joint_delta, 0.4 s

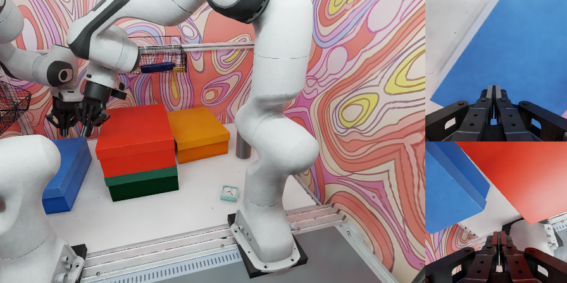R joints -80 -2 131 -125 41 125 17, 277 189 286, -33 41 -85, -61 -78 -14, 1. L joints 20 5 -22 -132 23 129 83, 497 337 187, -7 27 -96, -55 79 26, 1. Camera -460 -37 644, 83 -21 -52, -25 -97 0

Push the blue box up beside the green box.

R499380527572591487429499 L504540505528562530526499
